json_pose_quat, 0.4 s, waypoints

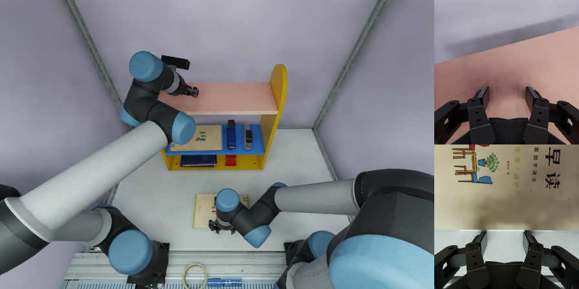R 117 5 19, -5 0 -100, -2 -100 0, 50. L 519 153 438, 64 -23 -73, -34 -94 0, 50. Camera -133 32 898, 64 1 -77, 0 -100 -1
{"right": {"position": [0.117, 0.005, 0.019], "rotation": [0.001, -1.000, 0.010, 0.027], "gripper": 0.050}, "left": {"position": [0.519, 0.153, 0.438], "rotation": [0.062, 0.917, -0.160, 0.360], "gripper": 0.050}}

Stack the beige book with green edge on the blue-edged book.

{"right": {"position": [0.149, 0.010, 0.019], "rotation": [0.001, -1.000, 0.010, 0.026]}, "left": {"position": [0.519, 0.152, 0.431], "rotation": [0.060, 0.920, -0.161, 0.353]}}
